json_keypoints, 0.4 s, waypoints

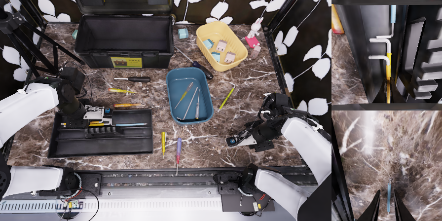R 148 -338 25, -2 0 -100, 98 21 -2, 28. L 221 277 35, -4 0 -100, -100 -4 4, 8. Camera 0 0 700, 38 -3 -93, -1 -100 3
{"right": {"points": [151.2, -337.8, 144.6, 124.7, -342.6, 25.2, 171.7, -332.4, 24.0]}, "left": {"points": [225.5, 277.2, 155.3, 206.7, 276.7, 35.9, 234.4, 277.8, 34.8]}}

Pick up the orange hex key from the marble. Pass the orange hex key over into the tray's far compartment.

{"right": {"points": [152.5, -339.0, 131.1, 128.8, -344.3, 11.0, 176.4, -334.0, 11.1]}, "left": {"points": [227.5, 277.2, 146.2, 217.7, 276.7, 26.2, 237.7, 277.5, 26.2]}}
